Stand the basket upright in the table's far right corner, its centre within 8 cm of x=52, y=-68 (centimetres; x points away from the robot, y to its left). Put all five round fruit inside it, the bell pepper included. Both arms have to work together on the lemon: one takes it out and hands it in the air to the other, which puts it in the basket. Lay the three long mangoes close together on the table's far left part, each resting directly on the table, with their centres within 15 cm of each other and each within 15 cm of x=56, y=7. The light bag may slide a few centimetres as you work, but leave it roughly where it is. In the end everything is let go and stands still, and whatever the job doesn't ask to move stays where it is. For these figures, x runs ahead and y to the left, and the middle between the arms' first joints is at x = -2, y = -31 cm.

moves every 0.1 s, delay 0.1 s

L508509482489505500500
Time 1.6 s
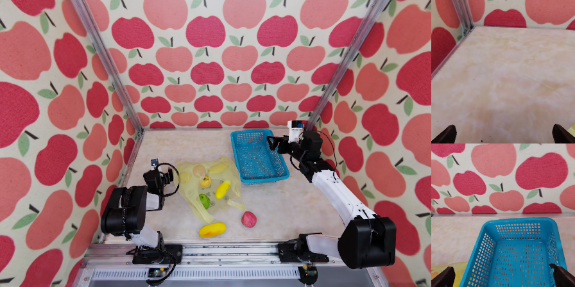C552 R571656384464533587592528527094 L425706371479539589598504521094

L517518465477511499500
L521499461475517500500
L522482465476522501500
L527481472475525502500
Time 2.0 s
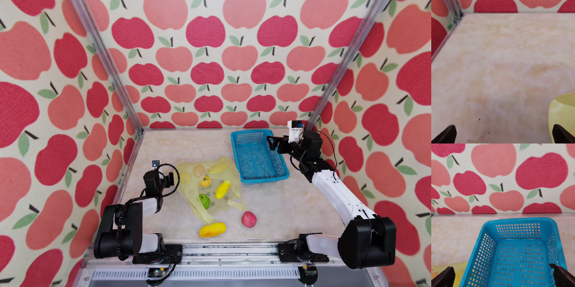C552 R571656384464533587592528527094 L429704364487551585599506512094

L533485476473528502500
L541500475469530502500
L545508473467531502500
L548509477469531502500
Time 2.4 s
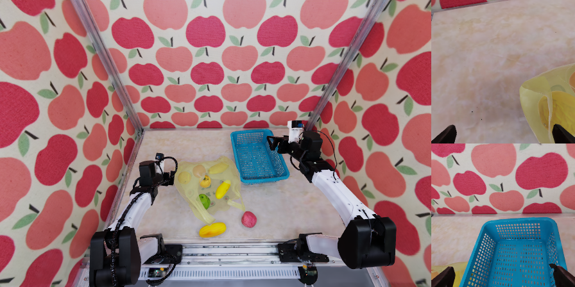C552 R571656384464533587592528527094 L437695361505566575599508486094

L546510480471531502500
L540507487476526502500
L534503492481522502500
L522501493488514501500
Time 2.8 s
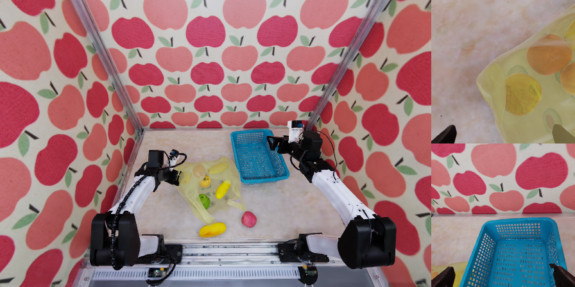C552 R571656384464533587592528527094 L451697360521583552591503458094

L511500492493509500500
L504501491495505500500
L503499494497503500500
L503498497498503499500
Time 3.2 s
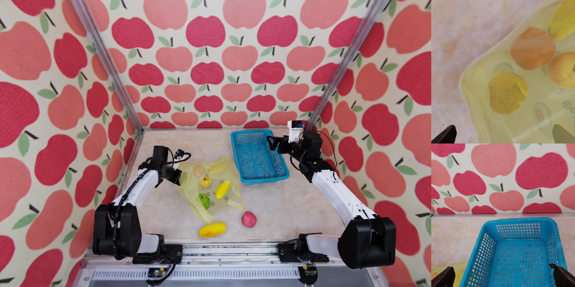C552 R571656384464533587592528527094 L454697359524587544587500451094

L503497499
L503497500
L502498500
hold
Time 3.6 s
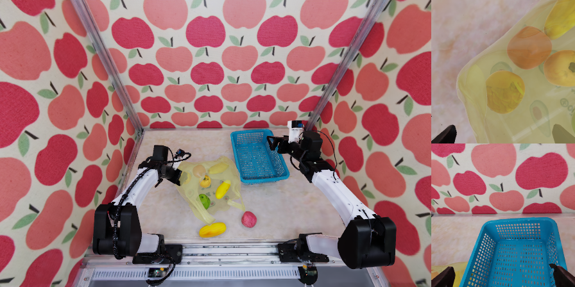C552 R571656384464533587592528527094 L455697358526587542586499449094

hold
hold
hold
hold
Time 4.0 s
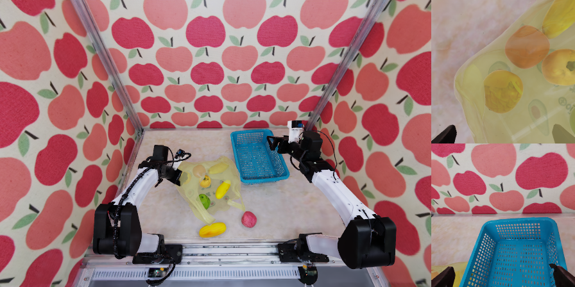C552 R571656384464533587592528527094 L455697358527587541586498448094

L503507511504499500500
L505514522507499500500
L506531524506498500500
L507547519503498500500
L505550510500498500500
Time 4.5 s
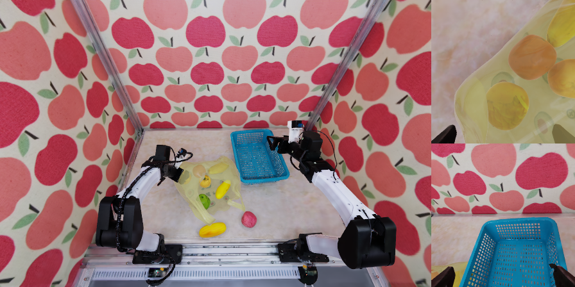C552 R571656384464533587592528527094 L457702363527586544585500447094

L504544508500497501500
L502530507501497501500
L501523505501497501500
L498515502501497501500
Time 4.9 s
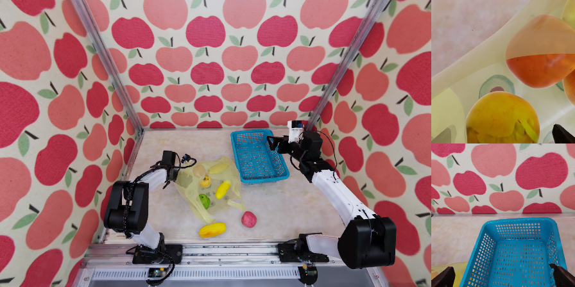C552 R571656384464533587592528527094 L459715365528587540585497447094

L497511500501497502500
L497508498501497502500
L497507497500497502500
L496508496499497502500
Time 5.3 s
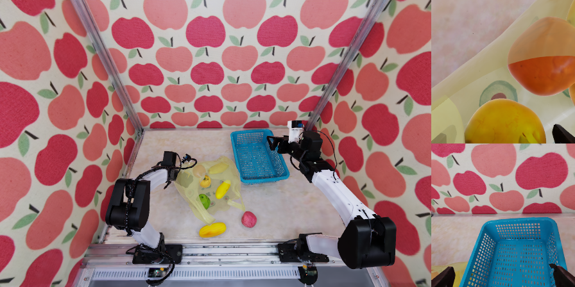C552 R571656384464533587592528527094 L460716366528586542585498447094

L496508496499497502500
L497507496499497501500
L498504498
L499501500
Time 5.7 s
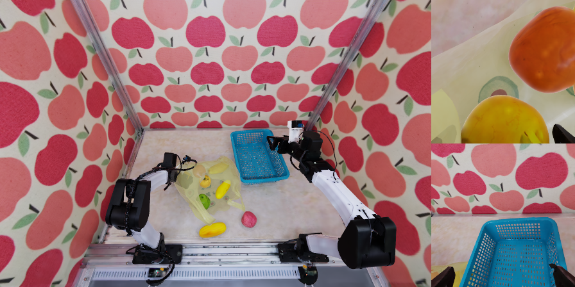C552 R571656384464533587592528527094 L459718365526587542586499448094

hold
hold
hold
hold
L500500499500501500460
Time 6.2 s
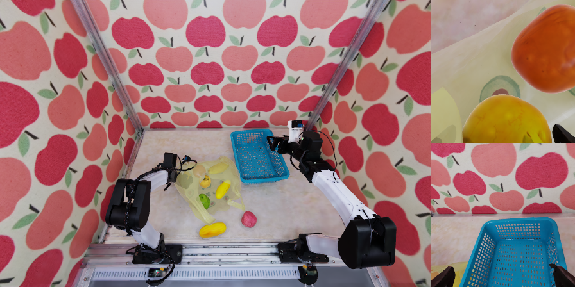C552 R571656384464533587592528527094 L459718365526587542586499449094

L500500500500501500460
L500500500500501500460
L500500499500501500460
L500500500500501500460
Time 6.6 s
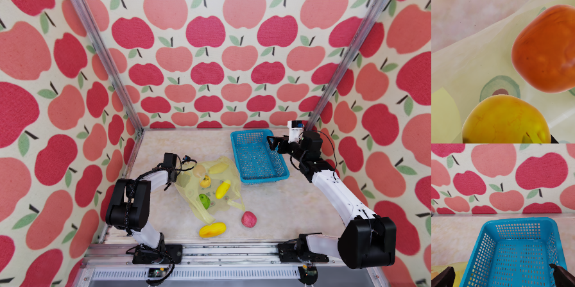C552 R571656384464533587592528527094 L459718365526587542586499449063

L500500500500501500460
R489497499504497501500 L504489487492499496490
R478493498509494502500 L509478475484498491490
R460498492511490504500 L520457482479495482490
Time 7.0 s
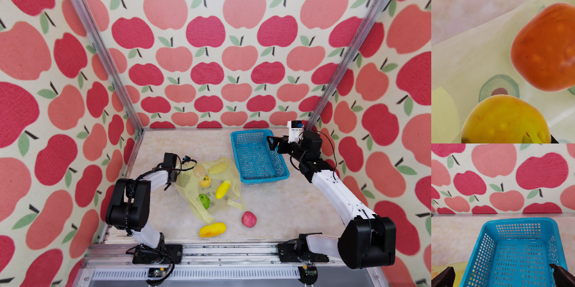C552 R570657384463533587592528528094 L459718364526588539586497449063

R448500488513486505500 L529437495479491475490
R441501484514484506500 L541429508479489470490
R439499484515484506500 L548436508475488467490
R438499484515483507500 L556452502469489466490
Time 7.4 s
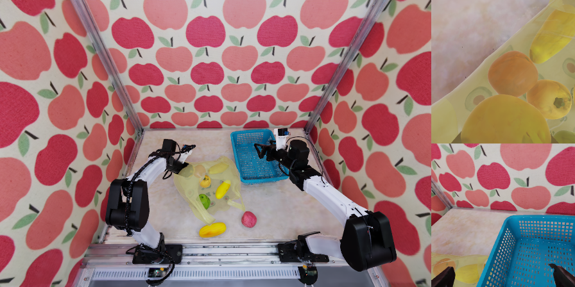C552 R553662379449526582585528544094 L467700368542585530586473456063

R438502485514483507500 L560460499466489466490
R439507484513484507500 L565459500467490465490
R439508483512484507500 L566454504469490465490
R444508484510485506500 L563455507472491467490
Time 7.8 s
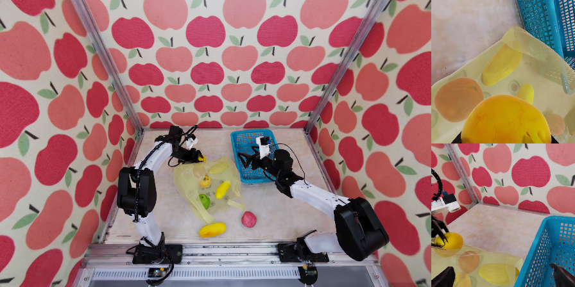C552 R533669372433517572574526562094 L483689373565575516576439476063

R450507486509487506500 L560458507473493469490
R463504490507490505500 L548466503478495475490
R472503492505492504500 L538472502483497480490
R485498496504496503500 L523478500489498486490
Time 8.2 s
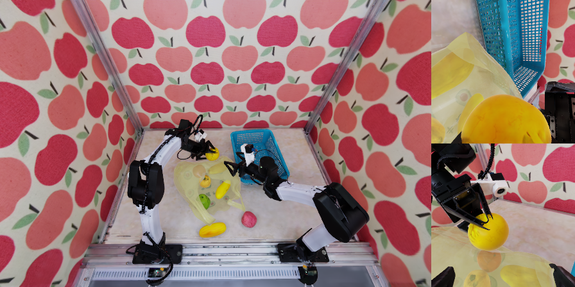C552 R517675368423513563564526573094 L499681377581559506559419497063

R492494499504498503500 L514481500494499490490
R496492500504499503500 L508484500497500492490
R497494500503499502500 L506486499498501494490
R497496500 L505488498499502495490
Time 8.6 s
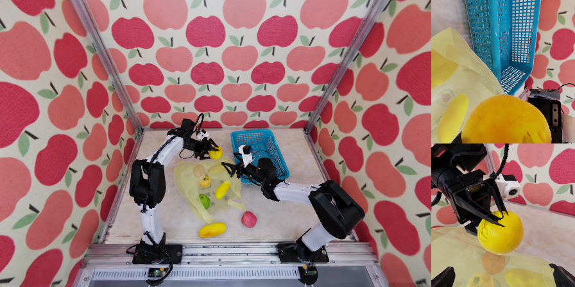C552 R515675367422510561562525575094 L503679377584554505554416504063

R497498500 L505488498499502495490
R497499500 L504490498499501496490
R498498500 L503494498499501497490
R498498500 L501498498
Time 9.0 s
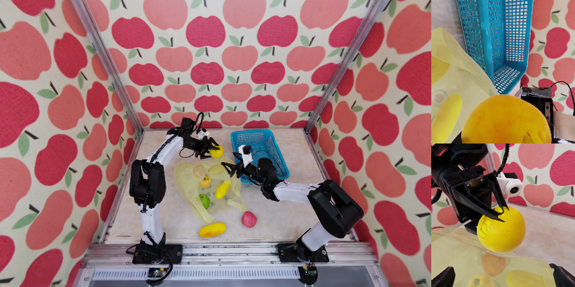C552 R515675367421509561561525575094 L504676377586551504551414503063

R499497500
R499498500
hold
hold
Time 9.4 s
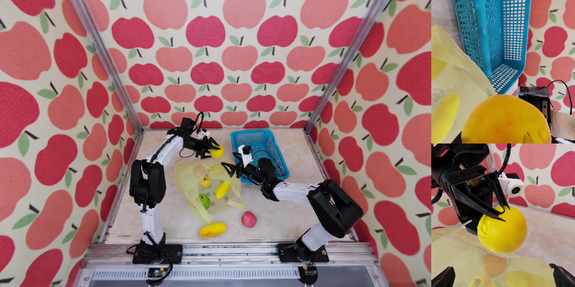C552 R514674367421509561561524575094 L504676377587550503550413504063

R489499510
R478499520499501500500
R468499528
R466501530
R474504525498502499500
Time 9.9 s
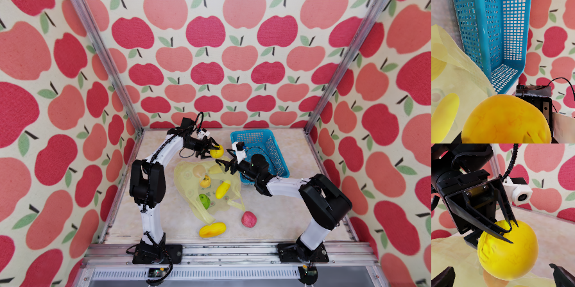C552 R506673372419507559559524577094 L504676377587550503550413504063

R482506521498503499500
R493507513498503499500
R499505508498503499500
R502504505498503499500
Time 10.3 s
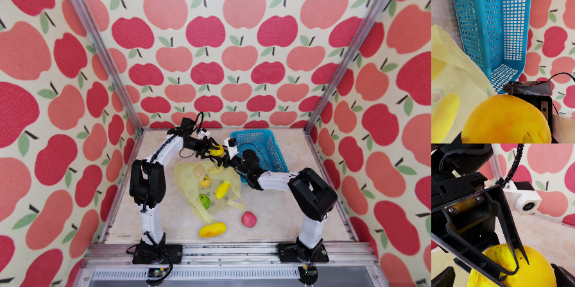C552 R499674377419507558558524578094 L504676377587550503550413504063

R502503505498503499500
R502503505498503499500
R502502505498503499500
R502502504498502499500
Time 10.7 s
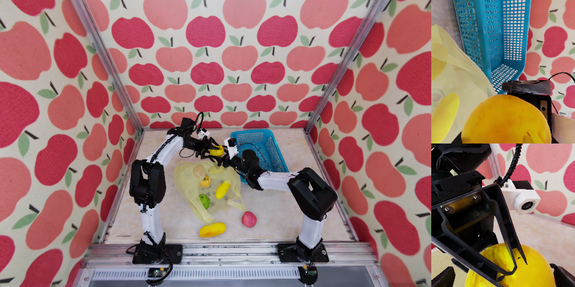C552 R499674377420507559559524577094 L504676377587550503550413504063

R501502503
R501502501
hold
hold
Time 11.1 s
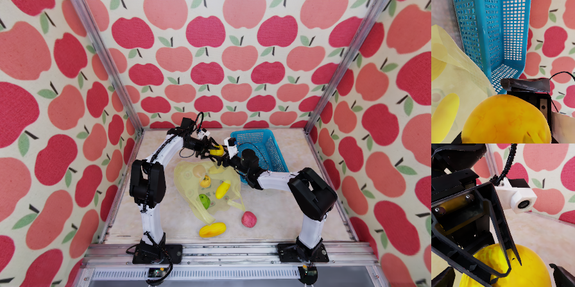C552 R499675378421509560560524576094 L504676377587550503550413503063

hold
hold
R500499500500500500460
R500499500500500500460
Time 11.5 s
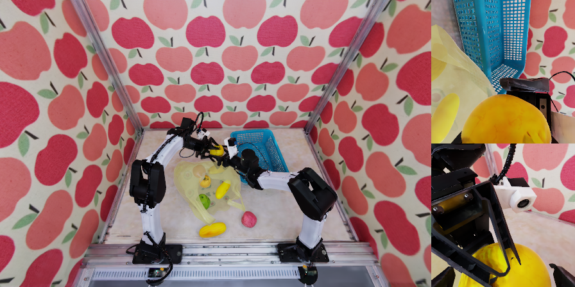C552 R499675378421509560560525576085 L504676377587550503550413503063

R500499500500500500460
R499499499501499501460
R499498499501499501460
R499498499501499501460
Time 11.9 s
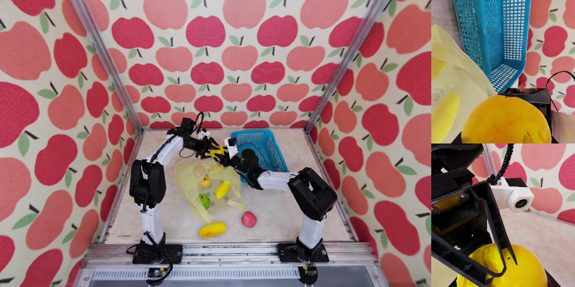C552 R500675378421509561561525575060 L504676377587550503550413503063

L500500501500500501532
L500500501500500501532
L500500501500500501528
hold
